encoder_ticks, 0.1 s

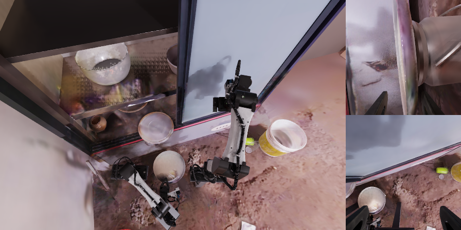R joints -13 76 99 -84 -6 -11, 272 -275 760, 49 -2 -87, -1 -100 1, 94. L joints -131 200 109 -75 -52 -76, -1 28 184, 99 -8 -15, -14 6 -99, 44. Camera -173 -33 1393, 52 2 -85, 3 -100 0
1904,2912,3173,1094,1984,1920,94,557,4323,3285,1195,1452,1182,44

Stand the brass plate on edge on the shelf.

1904,2912,3173,1094,1984,1920,94,559,4307,3286,1212,1436,1184,38
